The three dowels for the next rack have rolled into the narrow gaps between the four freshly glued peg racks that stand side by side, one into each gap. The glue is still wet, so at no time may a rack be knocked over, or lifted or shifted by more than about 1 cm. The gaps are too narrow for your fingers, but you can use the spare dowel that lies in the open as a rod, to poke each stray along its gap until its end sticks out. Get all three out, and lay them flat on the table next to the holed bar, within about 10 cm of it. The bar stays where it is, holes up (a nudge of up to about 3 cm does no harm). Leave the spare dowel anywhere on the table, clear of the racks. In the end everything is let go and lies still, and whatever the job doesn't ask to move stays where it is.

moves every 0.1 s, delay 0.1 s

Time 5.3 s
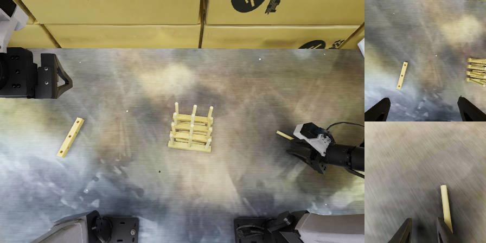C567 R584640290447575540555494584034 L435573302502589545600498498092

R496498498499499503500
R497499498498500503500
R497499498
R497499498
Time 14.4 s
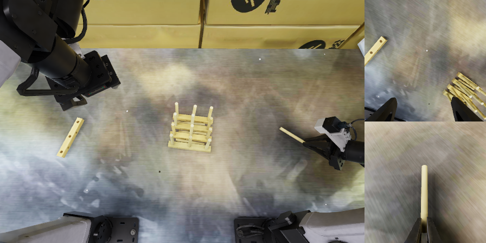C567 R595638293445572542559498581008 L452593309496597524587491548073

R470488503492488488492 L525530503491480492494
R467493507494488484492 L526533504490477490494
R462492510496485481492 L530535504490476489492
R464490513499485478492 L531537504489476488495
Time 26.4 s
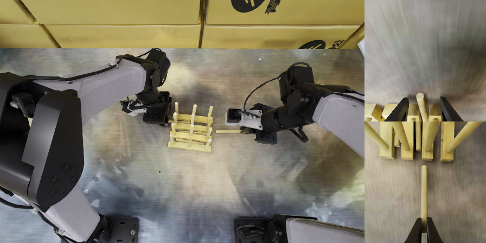C567 R546634300462592512509491599008 L486643313521598496514501599043

R500501491
R500500493
R500500493
R500500493
R500500493
R500500493
R500500493
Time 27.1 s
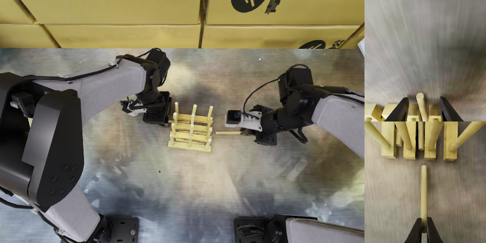C567 R546634299462592511509492599008 L486643313521598496514501599043

R500499495
R500499497
R500500498
R500501498
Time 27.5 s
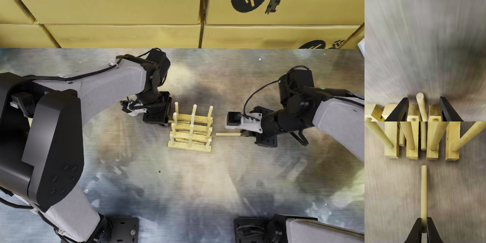C567 R546634298462592512509491599008 L486643313521598496514501599043

R500500498
R500500498
R500501498
R500500498
R500500498
R500500498
R500500498
R500500498 L498499499
R500500498 L496499499
R500500498 L496500499499499500500
R500501498 L496500498
R500501498 L496500498
L497500498
L497500497
L497500497
L498500497
L498500497
L498500497
L498500497
L498500497
L498500497
L498500497
L498500497
L499500497
L499500497
L499500497
L499500497
L500500497
L500500497
L500500497
L500500497
L500500497
L500500497
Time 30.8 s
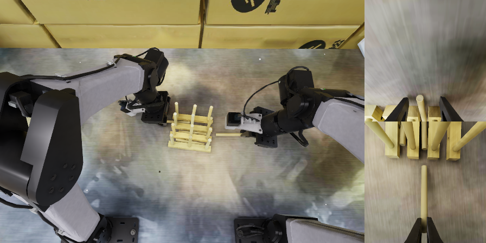C567 R546634297462592511510492599008 L485643313521598496514502599043

L500500497
L500500497
L500500497
R498500500499501501492 L500500497
R495500500497503501492 L500500498
R492500500497503501492
R490501501497502501492
R491501503497501501492
R493501504
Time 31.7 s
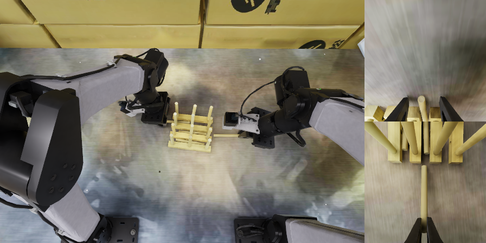C567 R544634296462592509511494599008 L485643313520598495514502599043

R495501504
R495501505
R496501505
R497501505
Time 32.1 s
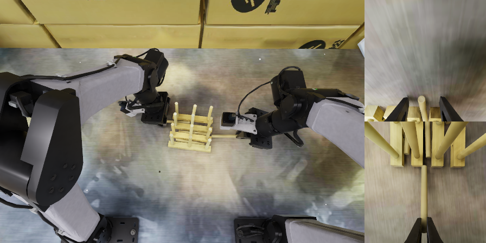C567 R542634296461592508511495599008 L485643313520598495514502599043

R499501506
R499501506
R499501506
R499501506
R499501506
R499501506
R499500506
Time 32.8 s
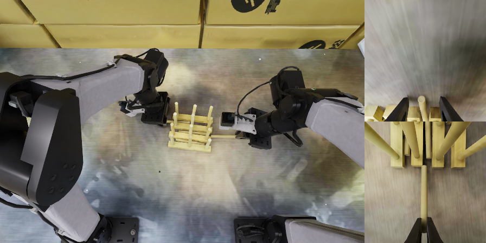C567 R542634296461592508511496599008 L485643313520598495514502599043

R499499506
R499497506
R500497506
R500497506
R500497506
R500498505
R500498505
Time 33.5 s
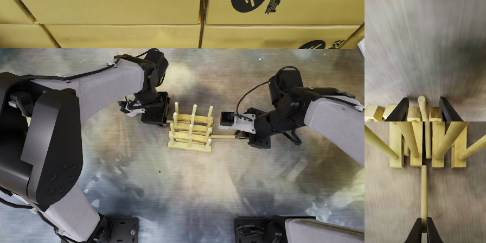C567 R542635296461592507512497599008 L485643313520598495514502599043

R500498504
R500498504
R500498504
R500498504
R500499503
R500499503
R500499503
R500499503
R500499503
R500499502
R500499502
R500499503
R499499503
R498499503
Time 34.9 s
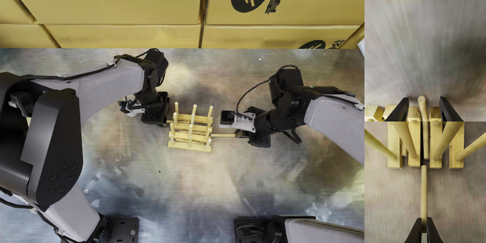C567 R542635297461592508512497599008 L485643313520598495514502599043

R497500503500500501492
R497500503
R497500503
R498499503
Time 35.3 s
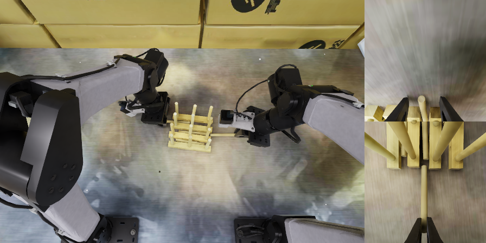C567 R541635297461592507511497599008 L485643313520598495514502599043

R498498503
R498498503
R498499502
R498499502
R498499501
R498499501
R498499501
R498499501
R498499502
R498499501
R499499502
R499499502
R499499502
R499499502
R499499502
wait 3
R496501501498502501492 L500501499500500500487
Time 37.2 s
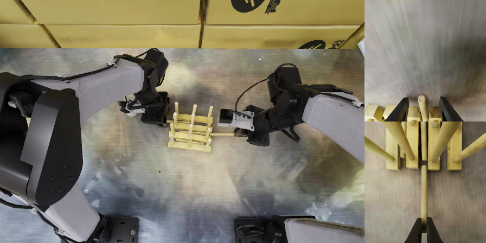C567 R541634298461592507512497599008 L485643313520598495514502599043

R492501501496504501492 L500501499500500500487
R486501501495505501492 L500502500500500500472
R481501501494505501492 L500501501500500500479
R479500502494504501492 L500501501500500500482
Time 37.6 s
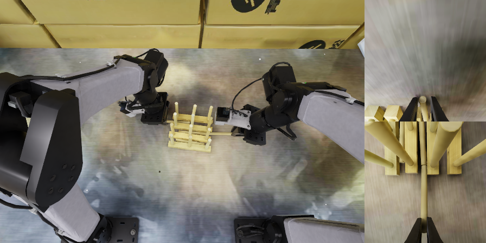C567 R538635298461592505514500599008 L485643313520598495514502599014

R479500503495504501492 L501501501500500500491
R480500502495504501492 L500501501500500500493
R480500501495504501492 L498501501501501500492
R480500502495503500492 L489502500500502500493
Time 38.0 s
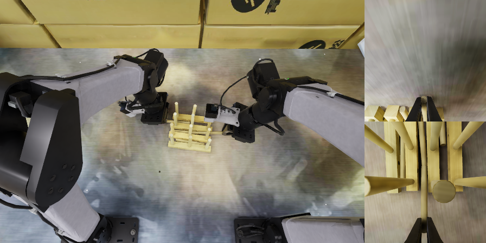C567 R531635299461592501516505599008 L485643313520598495514502599009

R479500503496503500492 L480503499500503500493
R484499502497501500492 L468502501501503500493
R489498500499500500492 L460500503502503500493
R502493497504497501492 L456497500
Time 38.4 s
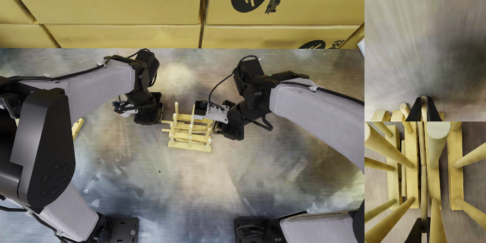C567 R525635300461592499516508598008 L480643312521598495515502599008

R512489494508495501492 L456493496500503501493
R515488493509494501492 L467493493498503501493
R525489489511493500492 L477485498500509501493
R534494487511492499492 L484478502501514500493
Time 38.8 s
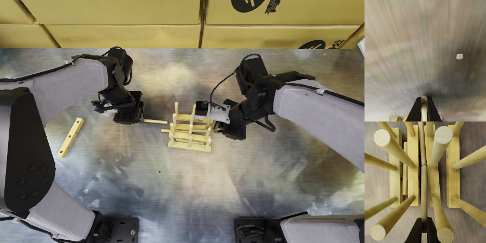C567 R526632300460592503513503599008 L465641312521598496514501599008

R542499484511492498492 L484485503501521500493
R544500485512492498492 L481493504501525499493
R540502480512492497492 L476500500499528500493
R535503475511493497492 L474503497498530501493
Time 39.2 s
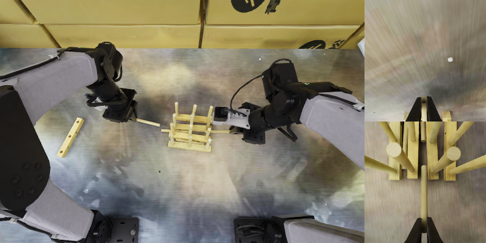C567 R539631298461591511510492599008 L460637311521597492532501595008

R524505470508495497492 L475504498498531501493
R516506468506497498492 L474507497497532502493
R504509474500499500492 L474508497496532502493
R497512481495501501492 L474507497496533501493
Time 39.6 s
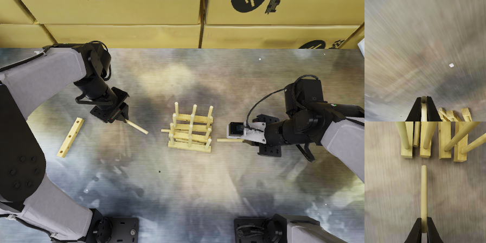C567 R546632291463591517508485599008 L453636310519597487557499582008

R495509490495501501492 L473506497497532501493
R495508494495501501492 L473506497497532501493
R496507494496500501492 L473506497497532501493
R498505495 L473506498496532502493
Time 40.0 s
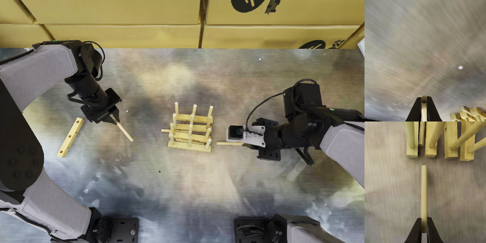C567 R545633289462592514509488599008 L446636309516597482578499563008

R499503496 L473507497496532502493
R499502496 L472507497496531501493
R499502496 L472507497496531501493
R499502496 L472506498496531501493
